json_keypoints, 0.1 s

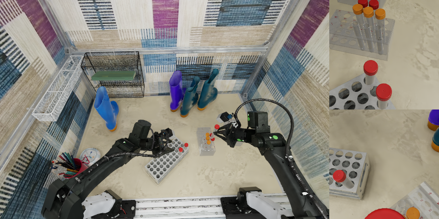R 265 -188 247, 49 65 -58, 80 -61 0, 14. L 226 30 201, 16 -84 -52, -98 -20 2, 42. Camera -107 58 887, 63 -1 -78, -3 -100 -1
{"right": {"points": [205.8, -266.4, 316.8, 251.4, -177.9, 247.4, 278.8, -198.8, 247.4]}, "left": {"points": [206.4, 130.5, 263.4, 195.7, 23.5, 201.9, 256.2, 36.1, 200.5]}}

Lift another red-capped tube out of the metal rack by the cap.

{"right": {"points": [185.0, -291.2, 302.2, 243.4, -211.0, 233.0, 264.9, -232.4, 233.0]}, "left": {"points": [198.4, 130.4, 243.6, 190.7, 23.1, 182.1, 251.6, 36.9, 181.9]}}
